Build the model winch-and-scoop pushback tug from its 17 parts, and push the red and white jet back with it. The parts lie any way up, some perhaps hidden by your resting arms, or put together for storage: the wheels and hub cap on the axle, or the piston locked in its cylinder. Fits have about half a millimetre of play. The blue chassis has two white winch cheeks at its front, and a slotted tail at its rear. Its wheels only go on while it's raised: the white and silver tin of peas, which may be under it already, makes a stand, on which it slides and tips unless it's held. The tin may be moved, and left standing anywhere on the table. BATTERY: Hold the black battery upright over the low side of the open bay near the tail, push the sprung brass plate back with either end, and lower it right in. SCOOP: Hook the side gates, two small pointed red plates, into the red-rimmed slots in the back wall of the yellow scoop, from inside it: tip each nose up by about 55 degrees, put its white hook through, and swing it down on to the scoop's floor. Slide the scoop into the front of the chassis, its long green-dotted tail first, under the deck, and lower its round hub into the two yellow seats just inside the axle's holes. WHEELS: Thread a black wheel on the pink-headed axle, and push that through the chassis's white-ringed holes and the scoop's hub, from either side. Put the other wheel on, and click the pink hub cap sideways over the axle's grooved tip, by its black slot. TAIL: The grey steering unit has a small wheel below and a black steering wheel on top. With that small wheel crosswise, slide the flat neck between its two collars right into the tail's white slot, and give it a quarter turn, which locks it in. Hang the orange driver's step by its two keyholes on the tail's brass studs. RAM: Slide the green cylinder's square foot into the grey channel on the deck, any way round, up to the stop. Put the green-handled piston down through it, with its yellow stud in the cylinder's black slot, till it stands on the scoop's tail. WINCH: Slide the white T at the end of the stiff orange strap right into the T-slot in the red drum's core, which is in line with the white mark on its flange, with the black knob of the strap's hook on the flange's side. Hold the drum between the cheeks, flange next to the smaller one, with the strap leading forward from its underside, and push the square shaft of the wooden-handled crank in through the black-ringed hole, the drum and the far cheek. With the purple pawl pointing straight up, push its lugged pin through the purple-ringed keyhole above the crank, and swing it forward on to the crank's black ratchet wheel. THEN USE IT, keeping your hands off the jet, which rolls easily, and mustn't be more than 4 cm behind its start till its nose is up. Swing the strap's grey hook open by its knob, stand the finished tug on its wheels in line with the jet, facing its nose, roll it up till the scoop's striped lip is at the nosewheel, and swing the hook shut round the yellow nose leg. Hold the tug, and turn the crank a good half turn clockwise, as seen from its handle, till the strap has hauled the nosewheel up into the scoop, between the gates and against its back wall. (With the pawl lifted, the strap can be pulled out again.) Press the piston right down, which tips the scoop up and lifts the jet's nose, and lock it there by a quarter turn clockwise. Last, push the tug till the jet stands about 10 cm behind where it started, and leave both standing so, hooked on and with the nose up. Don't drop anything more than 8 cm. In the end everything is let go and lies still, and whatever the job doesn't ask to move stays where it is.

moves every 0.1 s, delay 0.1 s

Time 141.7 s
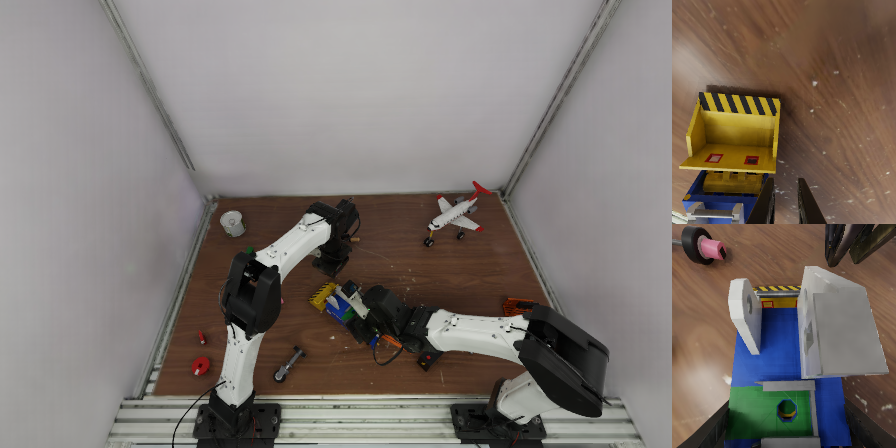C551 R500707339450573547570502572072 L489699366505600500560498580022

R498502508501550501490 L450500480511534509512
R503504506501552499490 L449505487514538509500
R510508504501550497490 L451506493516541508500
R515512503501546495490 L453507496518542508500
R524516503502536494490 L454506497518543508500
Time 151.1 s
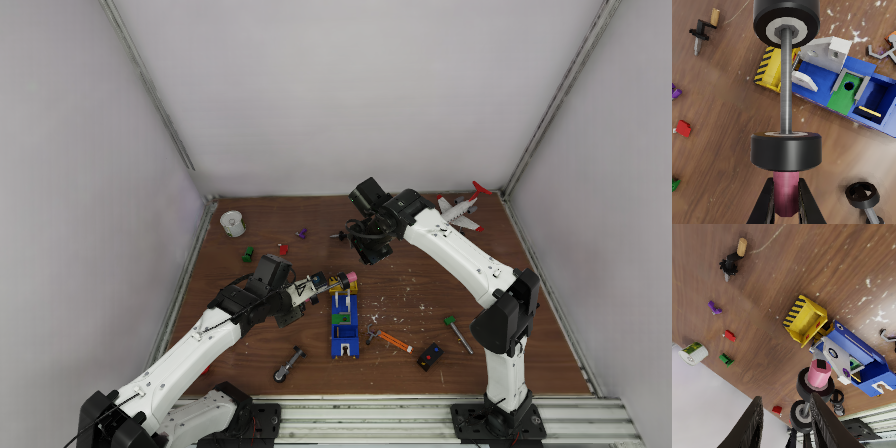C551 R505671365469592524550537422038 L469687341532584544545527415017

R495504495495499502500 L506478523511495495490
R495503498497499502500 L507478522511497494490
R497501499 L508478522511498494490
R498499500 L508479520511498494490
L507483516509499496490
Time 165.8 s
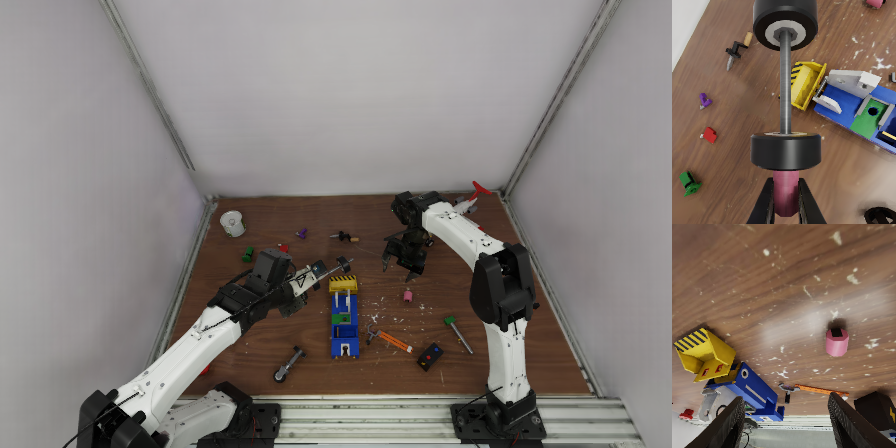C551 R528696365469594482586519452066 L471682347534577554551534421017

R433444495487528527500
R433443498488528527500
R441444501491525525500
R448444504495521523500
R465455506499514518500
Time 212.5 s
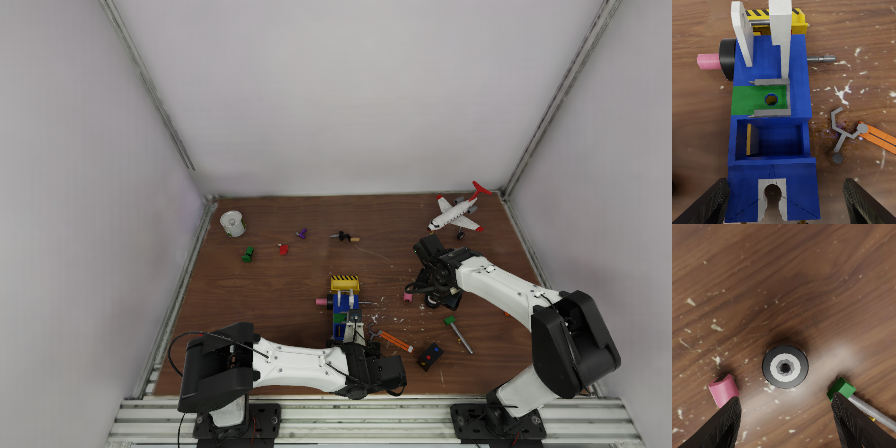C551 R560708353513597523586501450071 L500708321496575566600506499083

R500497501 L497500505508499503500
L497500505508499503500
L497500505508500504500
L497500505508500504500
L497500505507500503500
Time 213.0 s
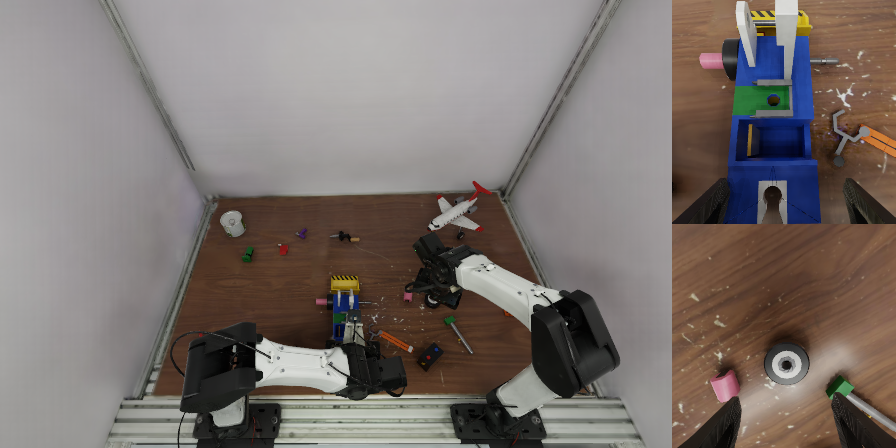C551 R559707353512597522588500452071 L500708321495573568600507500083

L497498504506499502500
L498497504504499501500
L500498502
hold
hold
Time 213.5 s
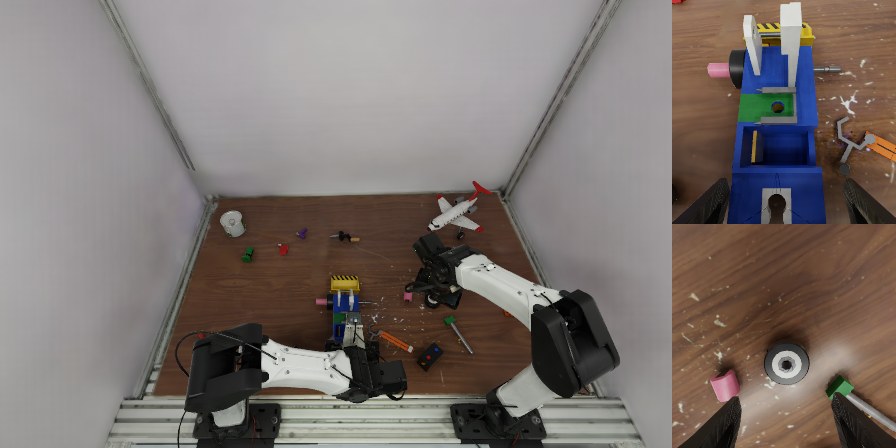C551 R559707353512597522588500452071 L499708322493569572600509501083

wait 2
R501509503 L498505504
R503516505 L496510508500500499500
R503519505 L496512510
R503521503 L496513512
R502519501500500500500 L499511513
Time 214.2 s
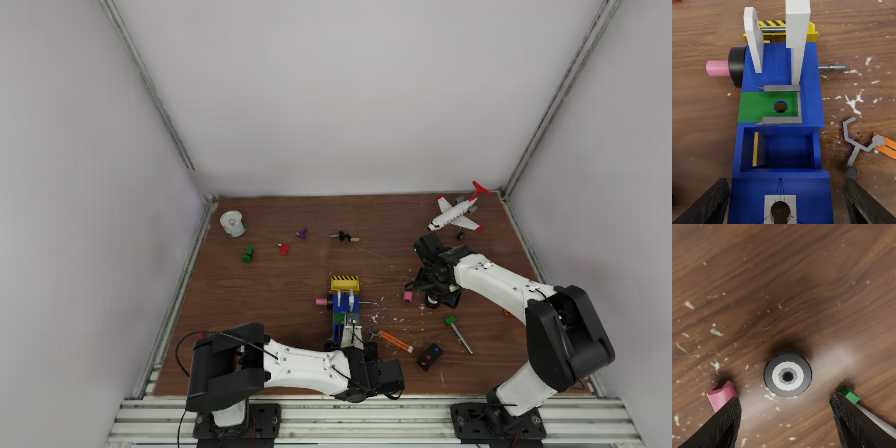C551 R560710355512597522587500451071 L498710323494569572600509501083

R502517501 L500511512
R502516501 L500510511
R502514500 L500509510
R502514499 L500509509
R501514499 L500509509
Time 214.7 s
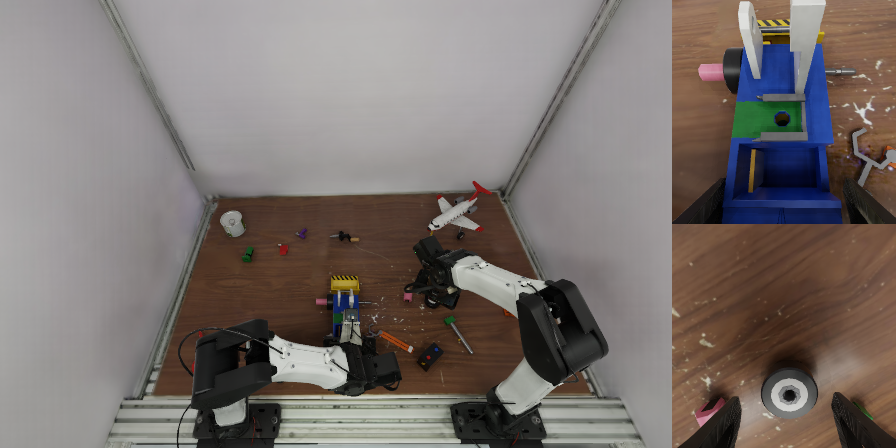C551 R561715357512597522587500450071 L498713327493569573600508501083

R502514498 L500509508
R501511497 L499507506
R501508496 L499505504
R501506496 L499504503
R501506496 L499504503
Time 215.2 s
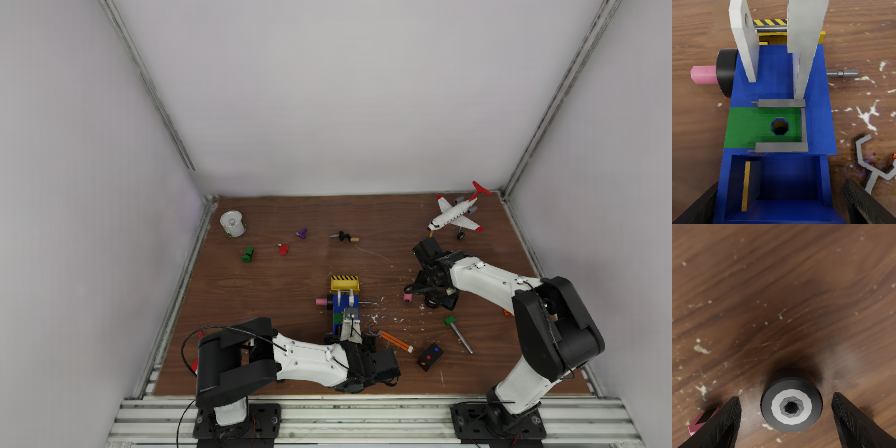C551 R561717357512597523587501450071 L498715329494568573600508501083

R501506495499499500492 L498504502498500500492
R501505496499500500492 L498504502498500500492
R501503498500500500484 L498504501498500500484
R500501500500500500484 L500503500498501499484
R500501500500500500484 L501502499499501499484
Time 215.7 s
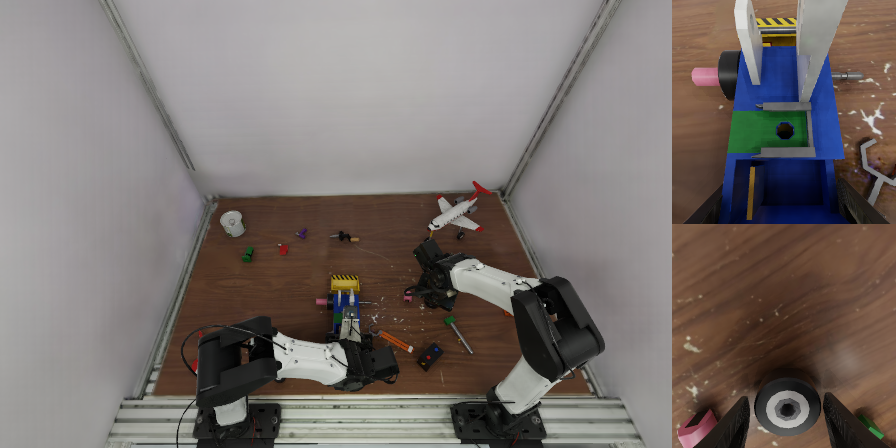C551 R561719356512597522587500451055 L497715330493568573600509501072

R500500500500500500484 L501502499499501499492
R500500500500500500484 L501502499499501499492
R500500500500500500484 L501502499498501499492
R500500500500500500492 L501502499
R500500500500500500492 L501502499
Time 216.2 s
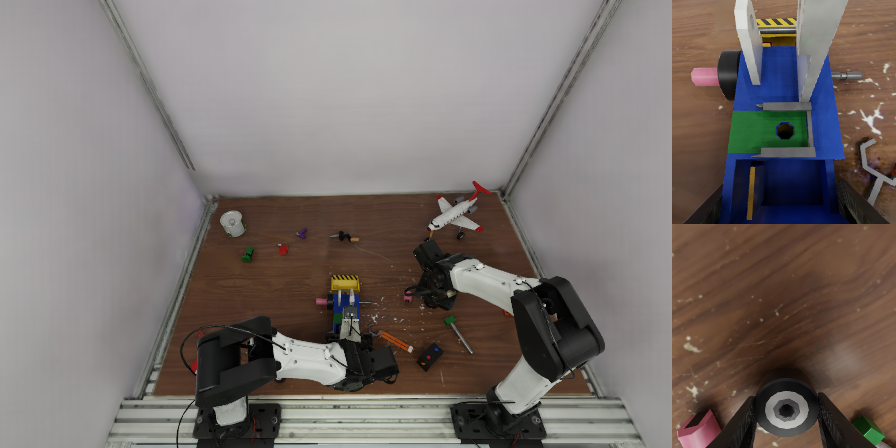C551 R561719356512597522587500451048 L497715330494568573600509501072

R500500500500500500492 L501502499
L501502498
L501502498
L500502498
L501502498
L500502499
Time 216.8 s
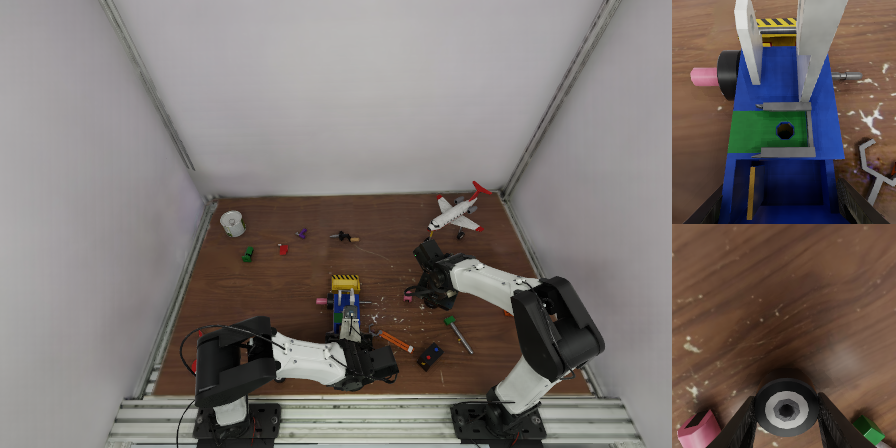C551 R561719356512597522587500451048 L497715330494568573600508500072

L500502499
L500502498
L500501498
L500501498
L500501498
L500501498
L500501498
R500492500 L500499498499500497490
R500484500 L501497499500500494490
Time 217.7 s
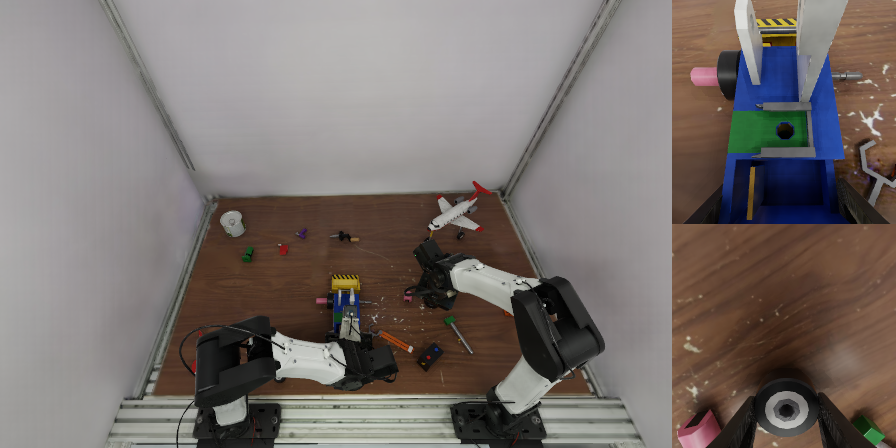C551 R561719356512597522587500451048 L497715330494568573600508500072

R491473499500500505490 L501494500500500489490
R482463501501500510490 L502491501501500485490
R464460501502500521490 L502488503501500482490
R451461499502501529490 L502487504501500481490
R440467496501501536490 L502487504502499480490
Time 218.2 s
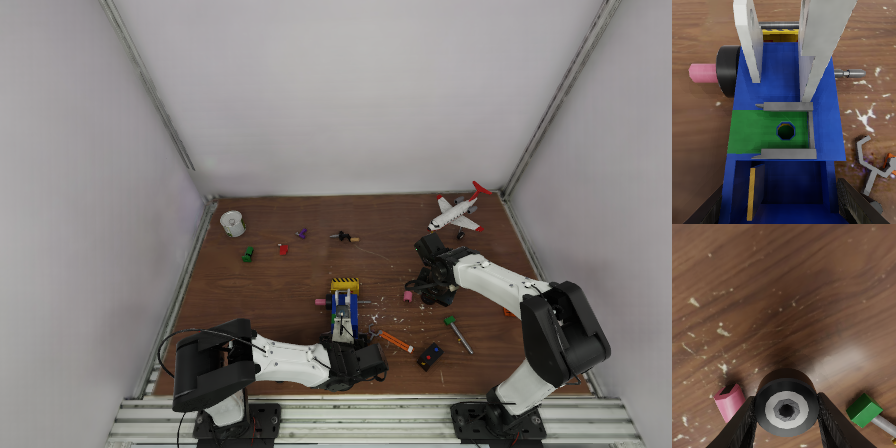C551 R556712356502598521587509451048 L496714329505570571600495498072

R431469495500501539490 L502487505502498480490
R425468497502500542490 L501485506504497479490
R423466498502501544490 L501483508504497478490
R427467498502501543490 L500483507504497478490
R431465500502501542490 L500483507504497479490
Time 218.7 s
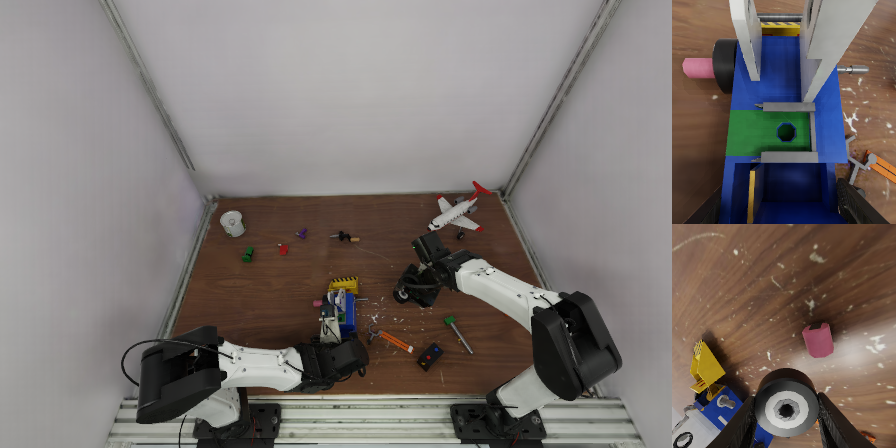C551 R534706354461590520574543449048 L494713328521568570596473498072

R440466502503500537490 L500482507504497479490
R448465504504500532490 L499481507504496479490
R459466505505500526490 L499481507503496481490
R467469505505500521490 L500481507503496483490
R477474504505500515490 L501484507503496487490
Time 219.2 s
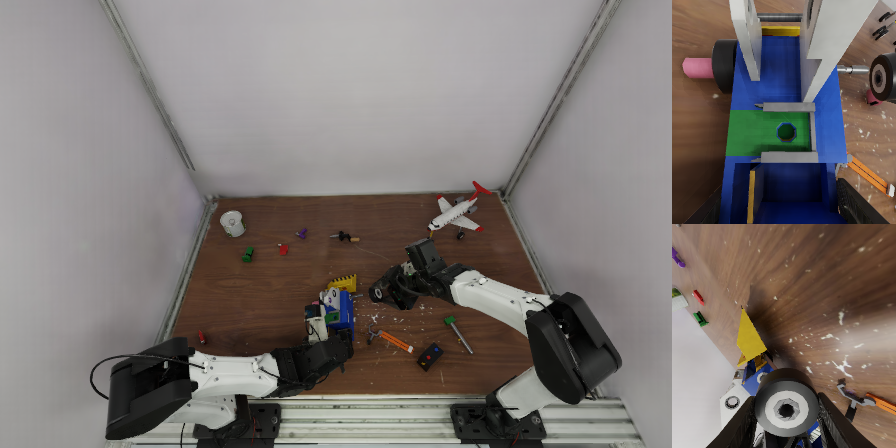C551 R517701353432571520553566447048 L491710328536562570588452498072

R484478503504499510490 L503486507503496491490
R488481502504499507490 L504488507503495493490
R490483501504499506490 L504488507503495494490
R491483501504499506490 L504488507503495494490
R491484501504498505490 L504488507503495494490
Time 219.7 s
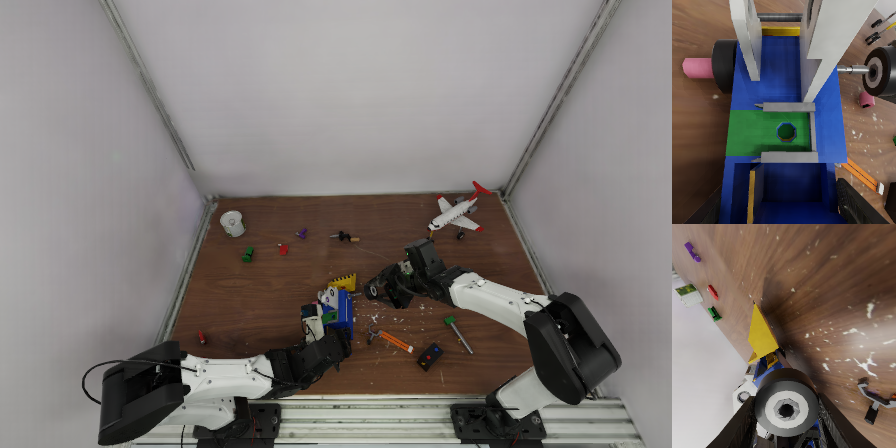C551 R515699353429567522549569447047 L491709328537561570586450498072

R493486500503498504490 L504489507503496494490
R495489500502499503490 L504489506503496495490
R497492501 L504490505503497496490
R498495502 L503491505503498497490
R499497502 L503492504503499498490
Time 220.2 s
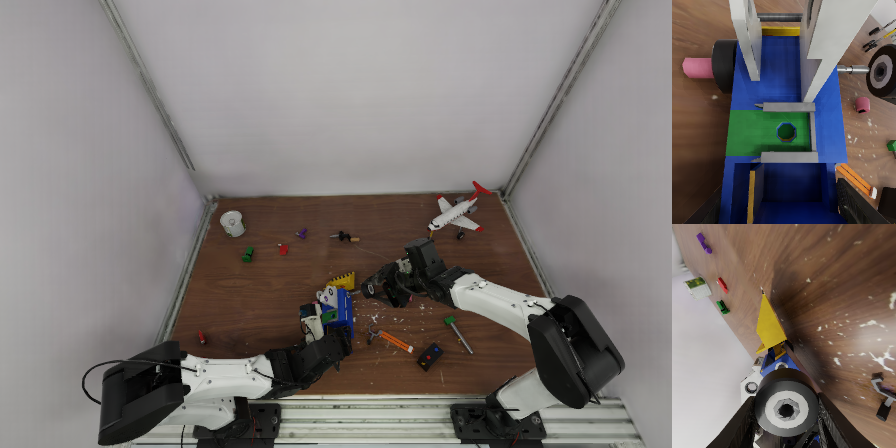C551 R513696353426564522547572449047 L491709329538560571584446501072

R500498502 L503493504503500499490
R500498502 L503493504503500499490
R500498502 L503493503503500499490
R500498502 L502493503
L502494503
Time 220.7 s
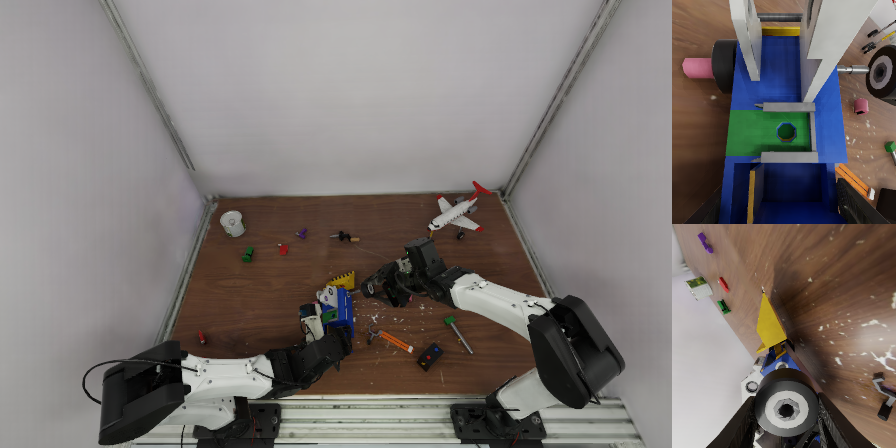C551 R512695353426564522547572449047 L492708329538559571584446501072

L502494503
L501495503
L501496502
L500497502
L499497502
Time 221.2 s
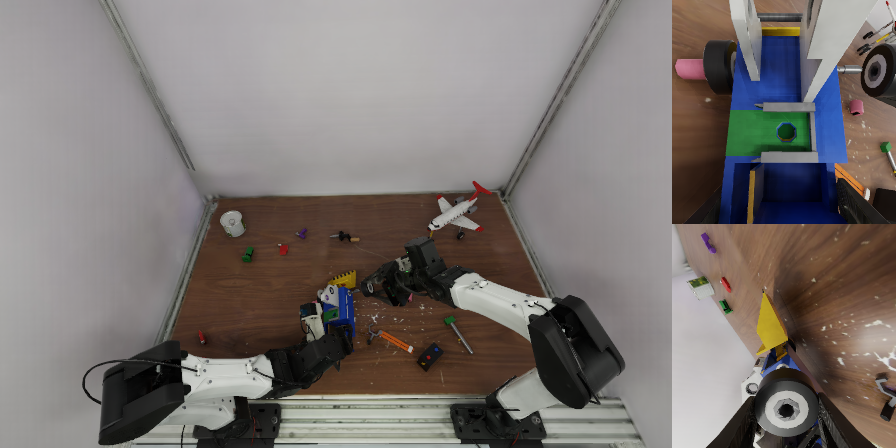C551 R512695354426564522547572449047 L493707329539558571583445500072

L498498502
L498499501
hold
hold
hold
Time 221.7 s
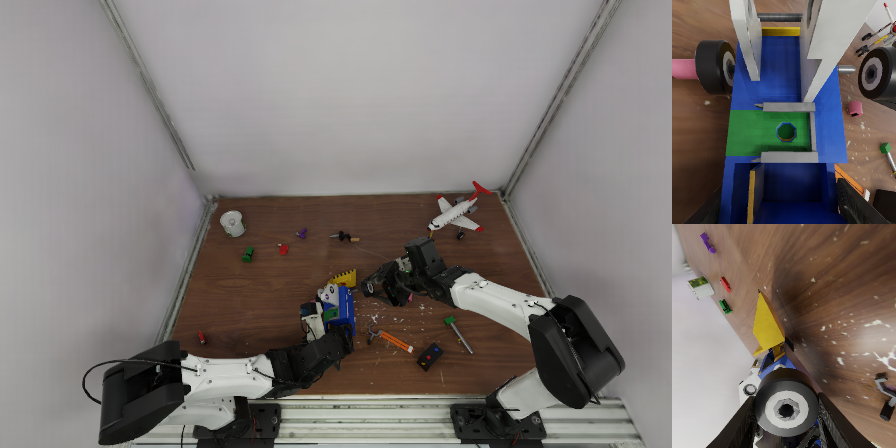C551 R512695354426564522547572449047 L492707330539558572584445499072

hold
L501500500
L503500500
L503500500
L503501500
L501503499
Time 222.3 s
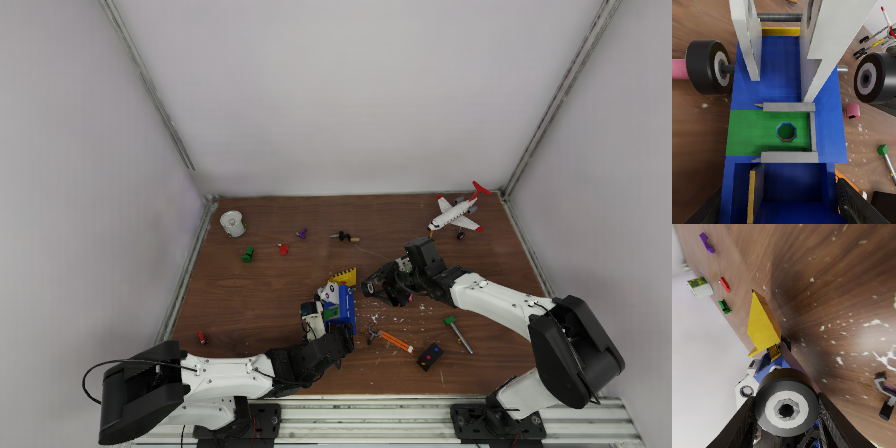C551 R512695353426564522547572449047 L493706330539557573583444499072

L500504499
L500504499
L500504499
L500504499
L500503499
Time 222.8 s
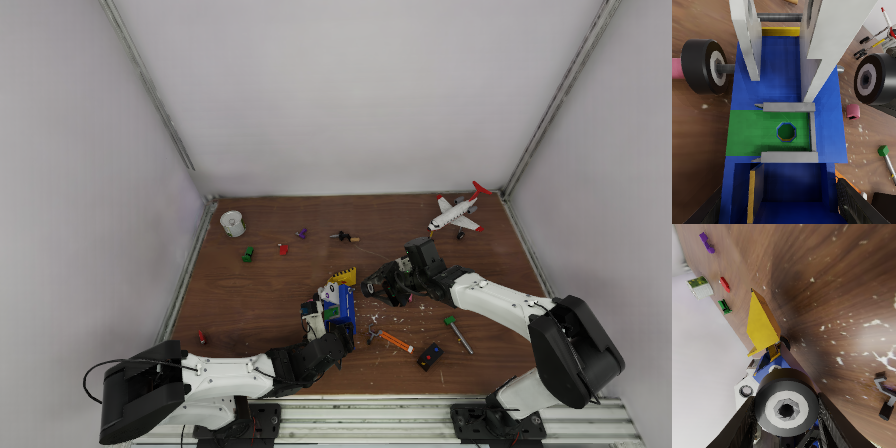C551 R512695353426564522547572449047 L493706330538557573583445500072

L500503499
L500503499
L500502499
L500502499
L500502498
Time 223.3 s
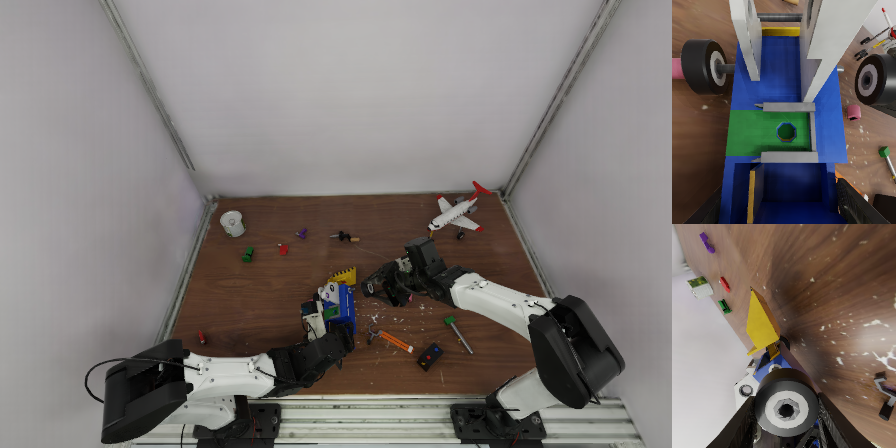C551 R512695353426564522547572449047 L493706331538557573583445500072

L500502498
L500502499
L500502499
L500502499
R501499500 L500502499
R503498500501499500490 L500502499
R503495501503498500490 L499502499
R503493502505496501490 L500502499
R500491503506495501490 L500502499
R498490504508493502490 L500502499
R494492503507494502490 L500502499
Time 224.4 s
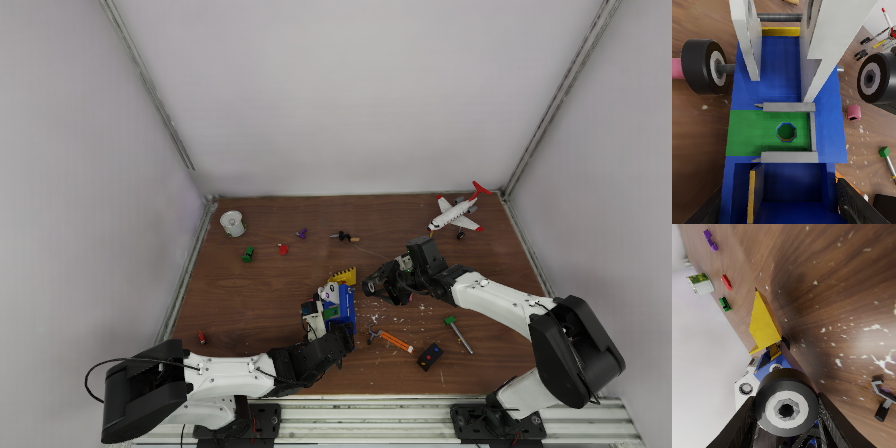C551 R513694354426563522549574454047 L493706331538557573583445500072

R493496502505495501490 L500502499
R493499502504497501490 L500502499
R493501502503498501490 L500502499
R494502502 L500502499
R495503501 L500502498
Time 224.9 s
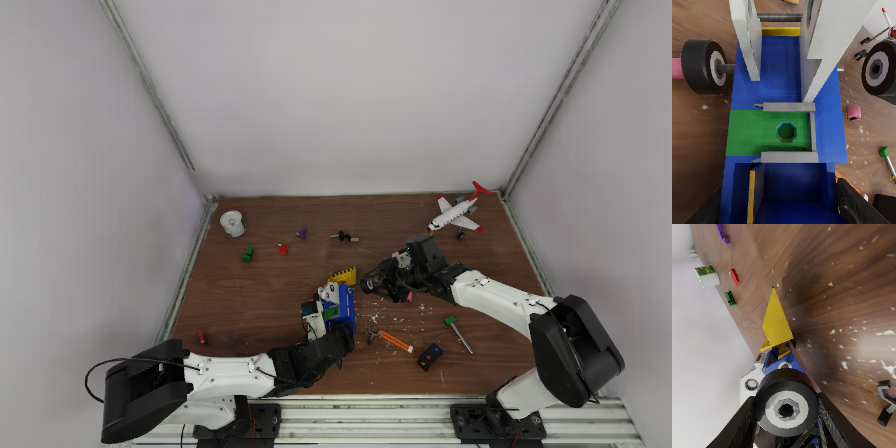C551 R512693355424561522550576459047 L493706331538557573583445500072

R496502501 L500502498
R496502501
R496502500
R497502500
R497502500
R499502500
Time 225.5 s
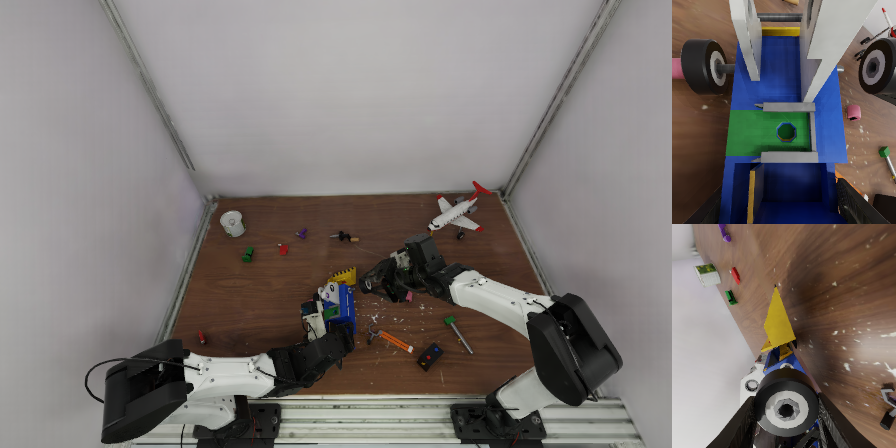C551 R511693355424561522550577460047 L493706331538557573583445500072

R500502499
R500502499
R501502499
R501502499
R501502499
R501502499
R501502499
R501502499
R501502498
R501503497
R501503498
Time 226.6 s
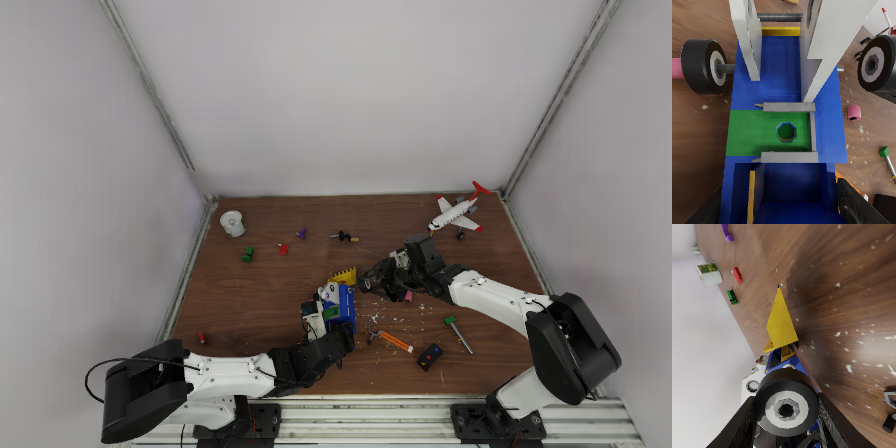C551 R511693355424560522550577461047 L493706331538557573583445500072

R500502498
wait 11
L498502500
L497502500
L495503500
L493505500
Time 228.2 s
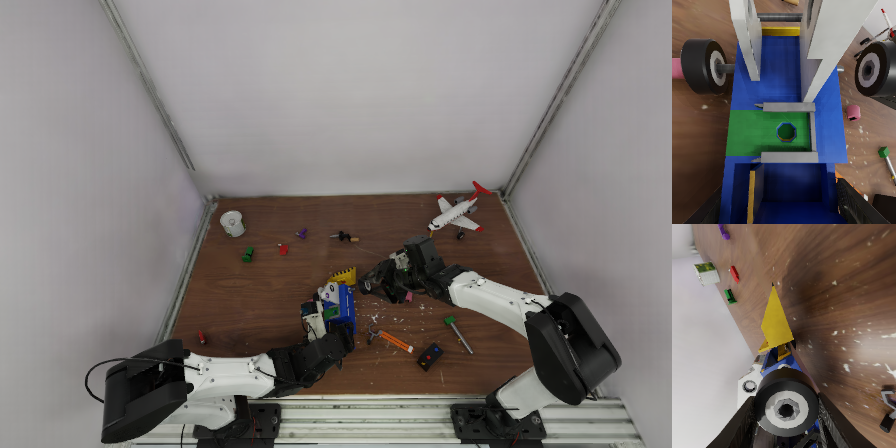C551 R511694355424561522550577461047 L493706331538556573583445500072

L491506500
L489508500
L489509500500500502490
L487510500
L487511501499499503490
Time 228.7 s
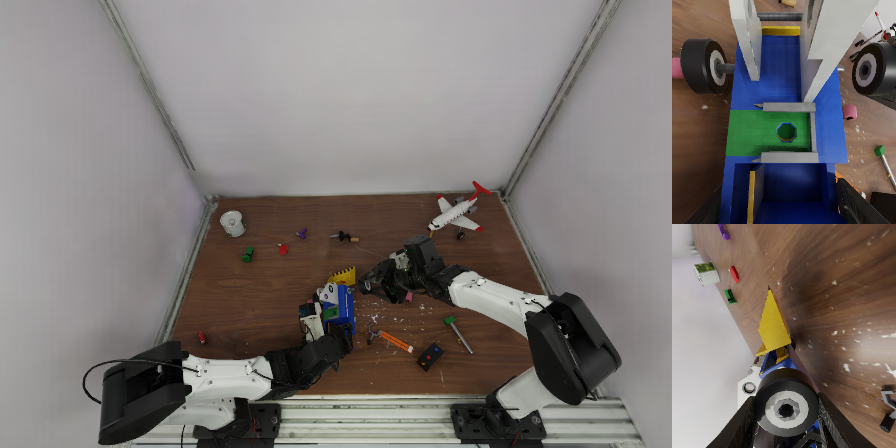C551 R511694355424561522550577461047 L492706330540554574582443497072

L486511501499499504490
L487511502498499504490
L487511502498498504490
L488510502498498504490
L488510502498498505490
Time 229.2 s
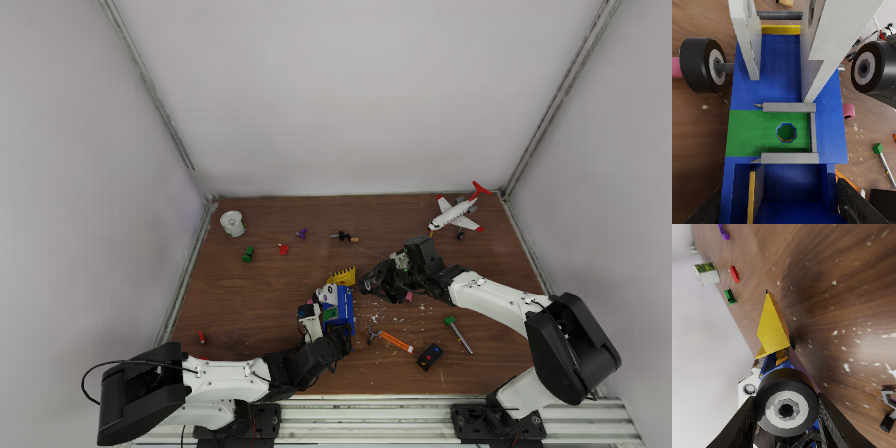C551 R511694355424561522550577461047 L492707330542553574581442496072

L488510502497498505490
L488510502497498505490
L488510502498498505490
L489510500498498505490
L490510499498498505490
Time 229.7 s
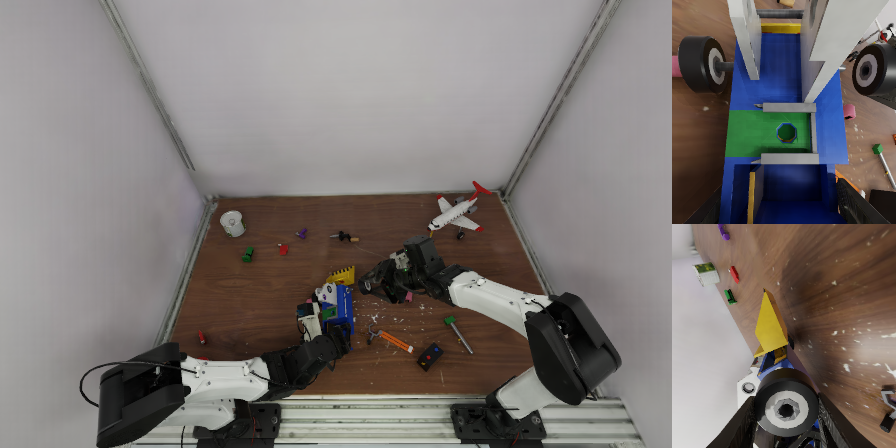C551 R511694355424561522550577461047 L492707330542553574581442496072

L492509499498498504490
L492508499498498503490
L493507499498498503490
L493507499498498503490
L494507499499498503490
L496506499
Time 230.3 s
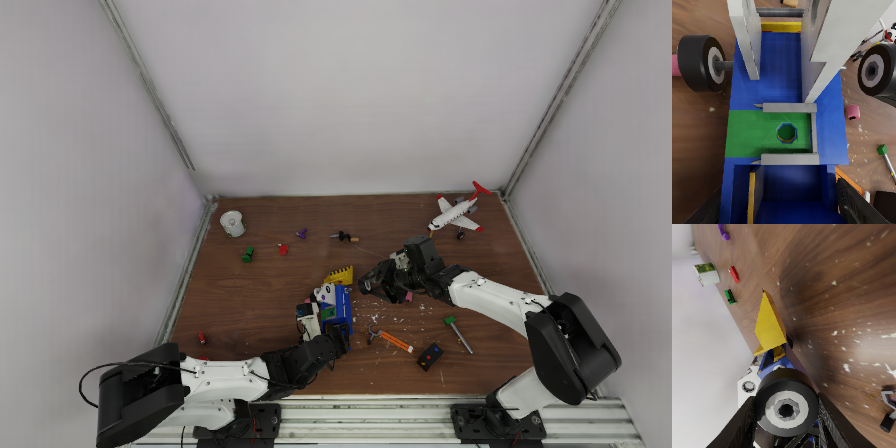C551 R511694355424561522550577461047 L490708331540554574582443497072

L497505499
L499503499
L501502498
L502501498
L503500499
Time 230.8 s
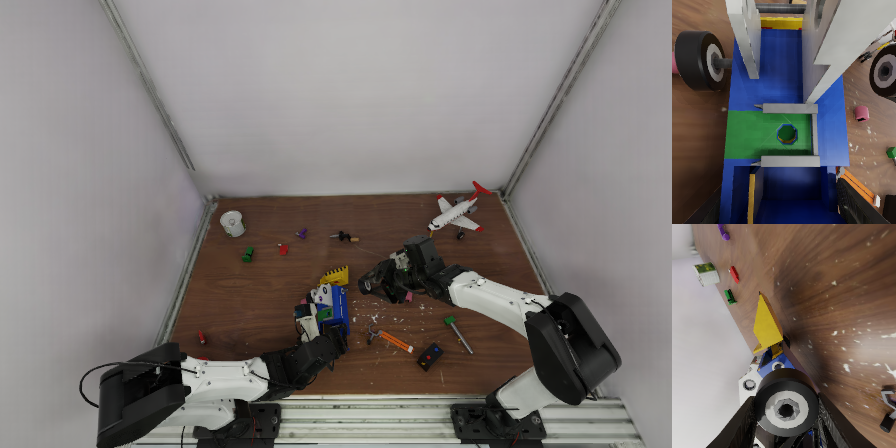C551 R511694355424561522550577461047 L489709331538555574584445499072

L503500499
L503499499
L503499499
L503499499
L503498499
L503498499
R499496504503495497490 L505496501500500497490
R499492507507490495490 L506494504500500495490
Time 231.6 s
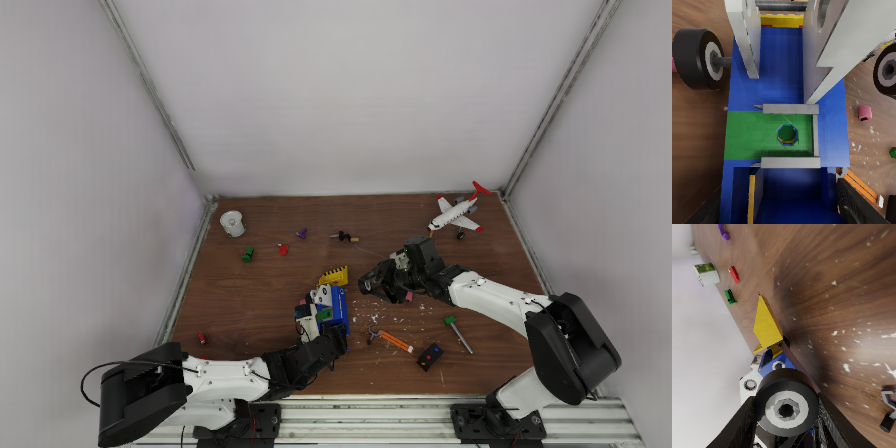C551 R511694355424561522550577461047 L489709331537556574584446499072

R497485514513481490490 L508491507500499492490
R497483519517475486490 L511487511500498490490
R498485519518470483490 L513485513500498487490
R502490515518468480490 L515482515500498485490
R504494512517466478490 L517479517500499483490
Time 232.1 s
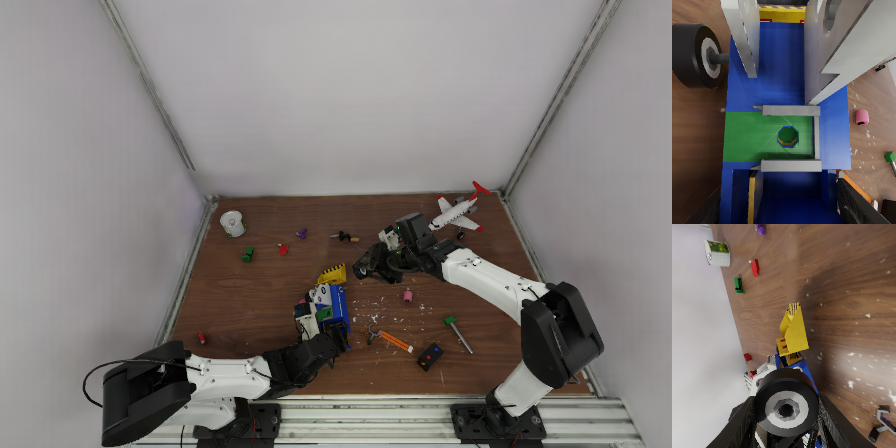C551 R507684363426565518564576491047 L489709332538555574581442501072

R506496510517466477490 L519476518501499482490
R507497510517466477490 L521473518502499481490
R509498509517466476490 L523471518502500480490
R509498509517466476490 L526469518502501479490
R509498509516467476490 L529469517502502477490
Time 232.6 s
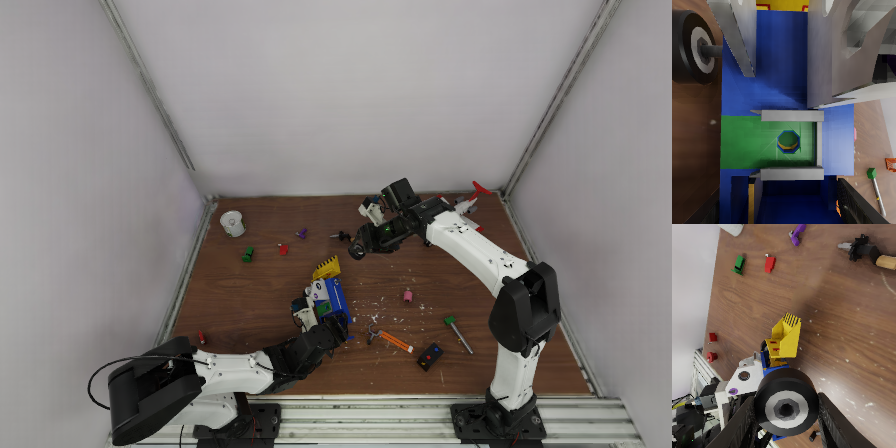C551 R505675373436576512574556538047 L490708337540552576574433508072

R509501504513471478490 L532469516502504476490
R508505500509474480490 L534469515502505475490
R510511493503482485490 L536471513501506474490
R510515492499489489490 L538473511500508473490
R509516490496494492490 L538476509500509474490
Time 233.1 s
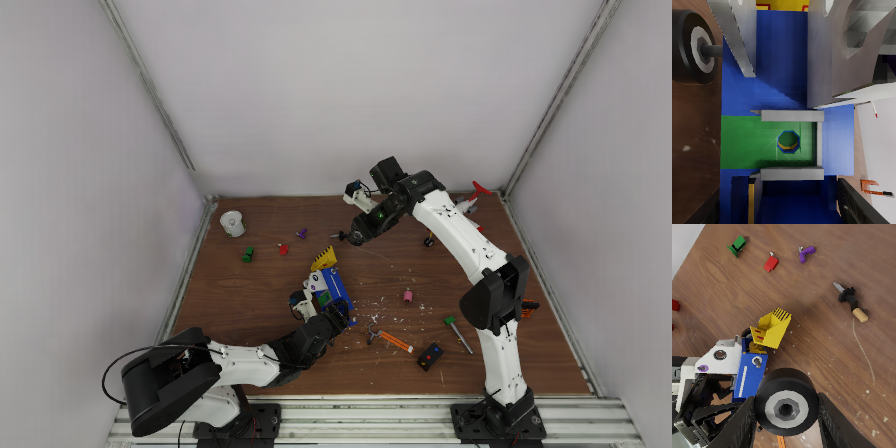C551 R505670378449585512566530569047 L492704345540543581561422512072

R506514493496496495490 L538479506499510474490
R504512495496497496490 L538482503498511476490
R502511496496498497490 L538485501497512477490
R502510497496499498490 L537488499497513478490
R501507499497500499490 L537491498496514479490
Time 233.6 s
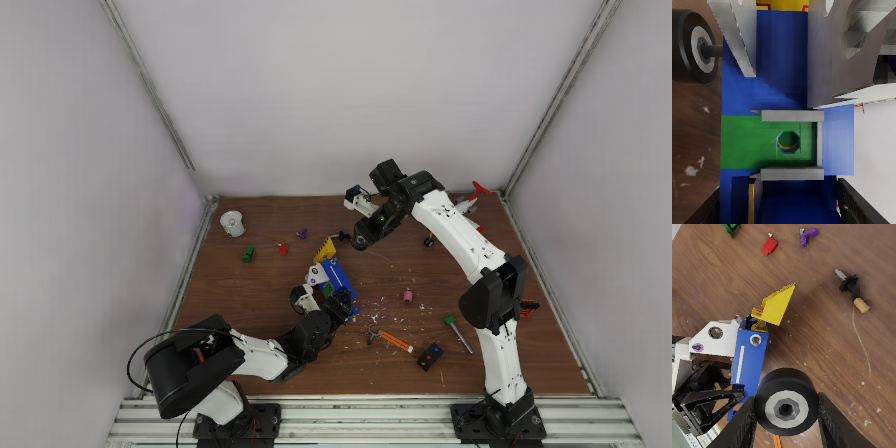C551 R507673376452587508565529570047 L495701350543532584546412510072

L536493496496514481490
R500498501 L535495494495515484490
R499497501 L532497491495515487490
R499498501 L530499489494515490490
L529500488494515492490
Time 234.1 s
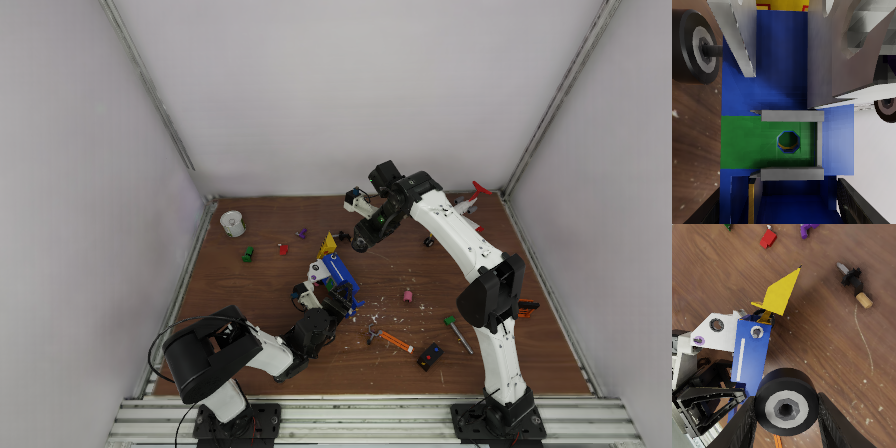C551 R507674376452588508565529570047 L497699353545526586536407509072

L529500488494515493490
L529500488494515493490
L528501488494515493490
L528501487495515494490
L529501487495516494490
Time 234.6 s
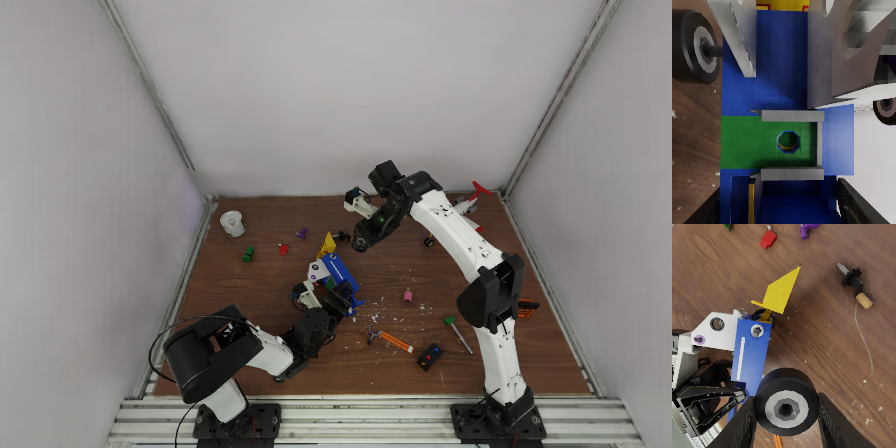C551 R507674376452588508565529570048 L497699353545525586535407509072

L528501487495516494490
L528501487495516494490
L529501487495516494490
L528501487495515494490
L528501487495515494490
L500500500500500500490
hold
